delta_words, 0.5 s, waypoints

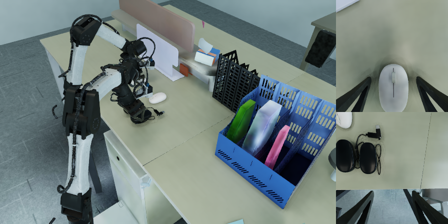R -135 774 852, 27 96 12, 61 -7 -79, 77. L -158 894 1281, 28 96 8, 27 0 -96, 93. Camera 911, 0 67 75, 100 0 0

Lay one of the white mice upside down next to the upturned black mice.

R left 3 up 4 away 5 tipaway 2 open 17 L right 0 tipaway 0 close 39
